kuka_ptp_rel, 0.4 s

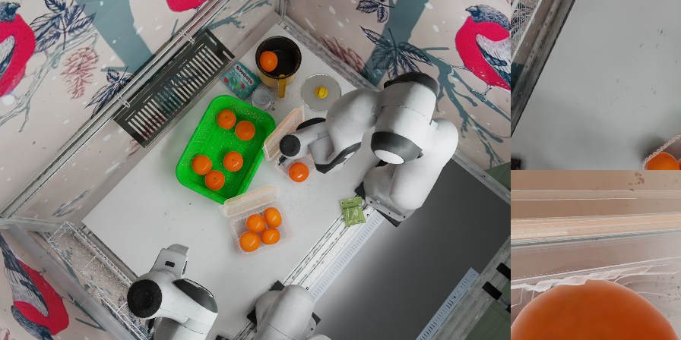R joints 19 13 -1 -157 -47 152 114, 317 -219 48, -4 -37 -93, -10 -92 37, 76. L joints 12 -46 4 -143 2 97 34, 299 396 452, 0 -1 -100, 42 -91 1, 0. Camera 211 190 1523, 12 -14 -98, -74 -67 1

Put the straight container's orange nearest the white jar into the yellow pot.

R: PTP_REL {A1 -0.06, A2 -0.05, A3 0.00, A4 -0.08, A5 0.04, A6 0.15, A7 -0.16}
R: GRIP(68.1)
